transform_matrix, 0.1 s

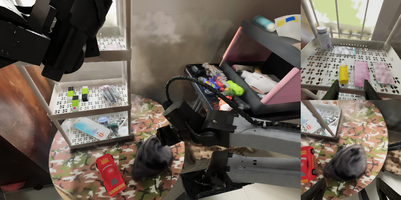R 185 -186 251, 54 14 -83, 24 -97 -1, 80. L 296 84 573, 95 11 -30, 13 -99 5, 40. Camera -89 -7 745, 66 -22 -72, -21 -97 10
right matrix: 0.803 0.243 0.544 0.185 0.196 -0.970 0.144 -0.186 0.563 -0.009 -0.826 0.251; gripper: 0.080
left matrix: 0.290 0.129 0.948 0.296 0.086 -0.990 0.108 0.084 0.953 0.050 -0.298 0.573; gripper: 0.040

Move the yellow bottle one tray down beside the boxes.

right matrix: 0.803 0.242 0.544 0.184 0.196 -0.970 0.143 -0.186 0.562 -0.008 -0.827 0.251
left matrix: 0.460 0.218 0.861 0.319 0.102 -0.976 0.192 0.097 0.882 -0.001 -0.471 0.556; gripper: 0.041
